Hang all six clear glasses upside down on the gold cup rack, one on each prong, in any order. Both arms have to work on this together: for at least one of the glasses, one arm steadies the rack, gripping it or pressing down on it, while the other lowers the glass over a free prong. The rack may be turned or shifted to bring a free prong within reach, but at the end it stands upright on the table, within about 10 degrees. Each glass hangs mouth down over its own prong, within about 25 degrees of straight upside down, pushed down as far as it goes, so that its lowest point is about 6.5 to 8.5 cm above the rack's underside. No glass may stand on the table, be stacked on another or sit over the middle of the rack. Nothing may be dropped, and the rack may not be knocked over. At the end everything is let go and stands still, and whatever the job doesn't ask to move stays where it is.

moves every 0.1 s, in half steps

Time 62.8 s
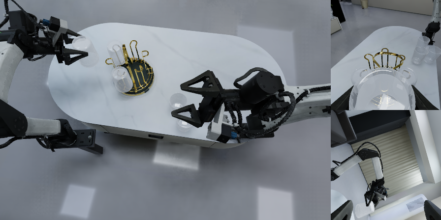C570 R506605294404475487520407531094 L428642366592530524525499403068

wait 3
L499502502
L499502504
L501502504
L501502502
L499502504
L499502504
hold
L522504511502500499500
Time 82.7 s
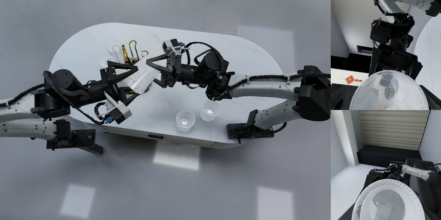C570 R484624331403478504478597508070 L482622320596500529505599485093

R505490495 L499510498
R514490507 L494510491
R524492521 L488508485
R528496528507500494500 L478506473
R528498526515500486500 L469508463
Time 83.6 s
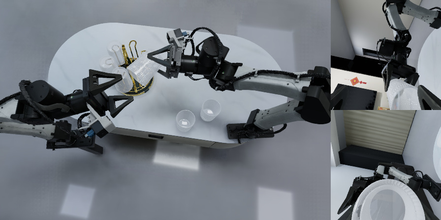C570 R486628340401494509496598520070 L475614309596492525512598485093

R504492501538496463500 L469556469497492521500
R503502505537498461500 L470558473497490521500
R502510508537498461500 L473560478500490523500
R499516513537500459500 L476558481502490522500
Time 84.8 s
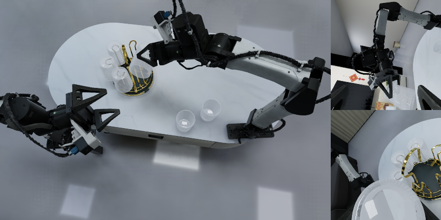C570 R481633350415545526550556566070 L466615299596496529509598483093

R492524517534504458500 L504544499504500515500
R493524519534506458500 L504532499503500510500
R494522516535506460500 L502516499
R498520515531504463500 L500504500
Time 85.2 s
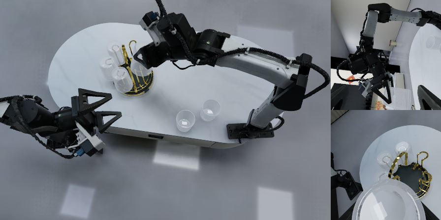C570 R478637354426556537560532573070 L466621299596501529503599485093

R501516510525504469500 L498496501
R501512510523504471500 L498494501
R500512508524506473500
R499510504521504476500
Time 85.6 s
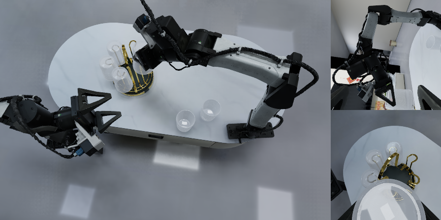C570 R477639356435561545565514575070 L466620299596501529504599485093

R501510502519504476500
R501510504517504479500
R503506503512504484500
R504502499506504490500
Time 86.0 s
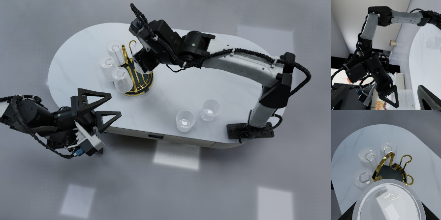C570 R477641357441562551566501575070 L466620299596501529504599485093

R503500497503502495500
R503496495
R500498494
R500498494
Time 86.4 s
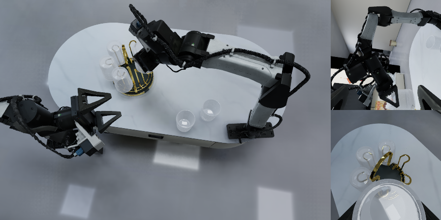C570 R477641357442563552566499575070 L466620299596501529504599485093

R500498494
R501496496
R499496498
hold
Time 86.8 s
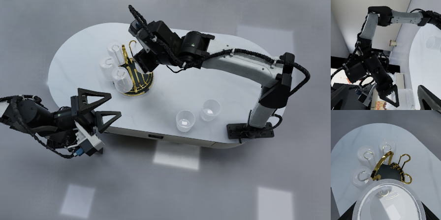C570 R477640356442563552566499575070 L466620299596501529504599485093

hold
hold
hold
R494508508 L501498498496498501500
R488514516496498501500 L501496496493494504500
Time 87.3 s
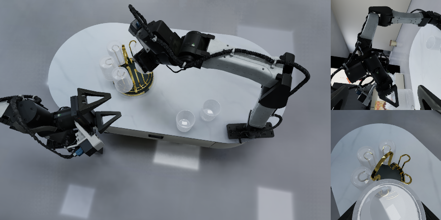C570 R477641356442563552566499575070 L466620299596501529504599484093

R480524520 L503498495485490506500
R475530523 L508498498480486510500
R473532522 L513508503477482514500
R472528526500498508500 L518518504476480517500
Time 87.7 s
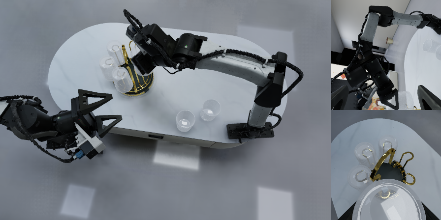C570 R475646357444565551566498575070 L468619297594505533504596474093

R473528524501498510500 L518528504476480517500
R476534519500498508500 L519532503476480517500
R479546516 L519536503476480517500
R481552513 L522534505476480517500
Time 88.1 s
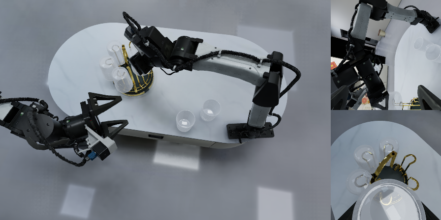C570 R472649359443564552566499575070 L472624296590516540500592462093

R484560510 L524538504474480517500
R486566508 L526540504474480517500
R487576506499496504500 L526542505474480517500
R487582506500496506500 L527546507476480517500
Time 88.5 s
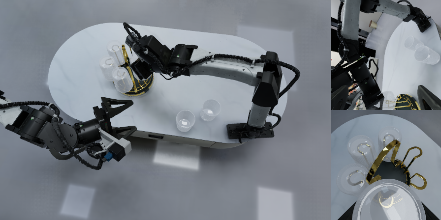C570 R472659359444565551566498575070 L478630294586528543497586450093

R486580504500496508500 L529550509476482517500
R486578504500496508500 L531550515474480517500
R488568503500498508500 L533550514474482517500
R488564503500498508500 L536550509472484518500
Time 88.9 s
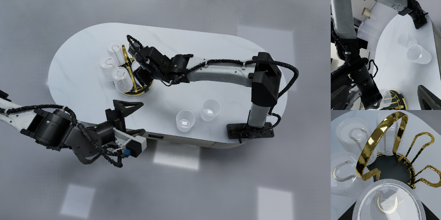C570 R472670359444565551566498575070 L484636295579538547498579439093

R491550504500498508500 L535554507472488518500
R491540504500498508500 L537558507470488520500
R491526504500498508500 L537560509470488520500
R493518504500498506500 L537560509470488520500
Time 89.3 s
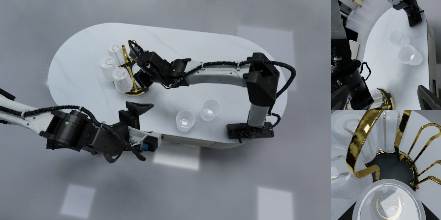C570 R471674359443564551566499575070 L491643296574549547499570429093

R494516502500498506514 L538560511470490520500
R498516501499498504509 L536560511468490521500
R501520502499498502505 L537560513468490521500
R508530498 L537562513468490521500
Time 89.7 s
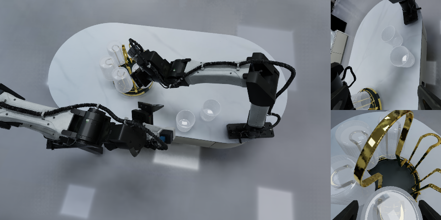C570 R469672360440560552566501575079 L498650298568559544501559419093

R517518493496498493500 L537564513469492523500
R520498489496498493500 L535564514469492523500
R523464484491500498500 L535564516467492523500
R532438479485502504500 L531564517467494523500
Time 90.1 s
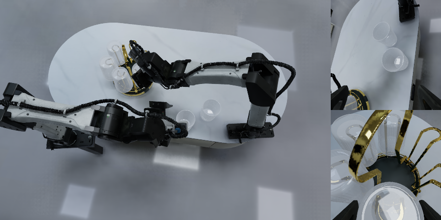C570 R470674359441561552566501575079 L504657300563567539503548413093

R540414479473504513500 L530564519467494523500
R542396480465508524500 L527566518467494523500
R547390483458510530500 L527564516465494524500
R557398489454512529500 L525564516465494524500
